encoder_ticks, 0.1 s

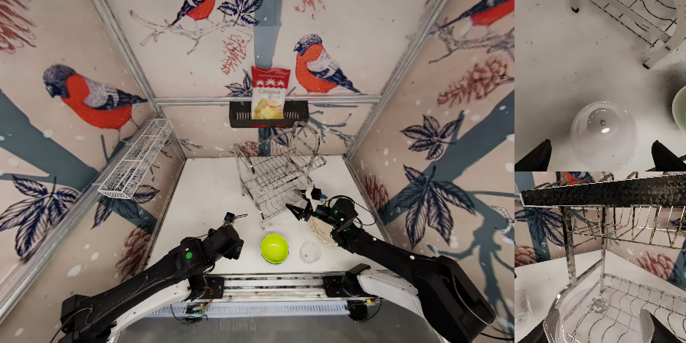R joints 23 68 21 46 -36 -2, 281 -82 225, 53 85 -2, 85 -53 2, 71. L joints -57 43 37 -54 -20 -31, 154 177 133, 53 -19 -83, -34 -94 0, 90. Camera -48 62 797, 64 0 -77, -1 -100 -1
2304,2821,2288,2574,1643,2023,71,1400,2538,2464,1432,1822,1692,90

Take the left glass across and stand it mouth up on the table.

2349,2753,2250,2486,1706,2168,31,1400,2538,2464,1432,1822,1692,90
